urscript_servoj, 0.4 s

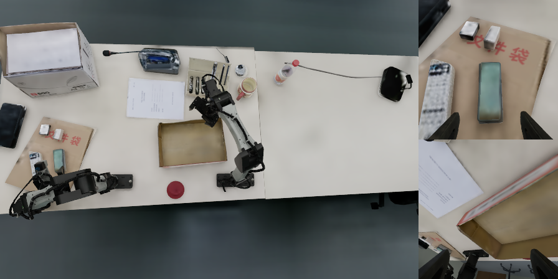R joints 25 104 96 -76 -20 63, 301 -104 173, -5 36 -93, -60 -76 -26, 93. L joints 107 87 48 -59 47 101, 56 545 91, 73 12 -67, 17 -99 0, 70. Camera 9 8 1331, 15 -14 -98, -1 -99 14
servoj([0.4377, 1.8179, 1.6830, -1.3256, -0.3533, 1.0928]) # right
rq_move(1) # right
servoj([1.8690, 1.5194, 0.8391, -1.0371, 0.8218, 1.7650]) # left
rq_move(64) # left

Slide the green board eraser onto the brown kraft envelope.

halt
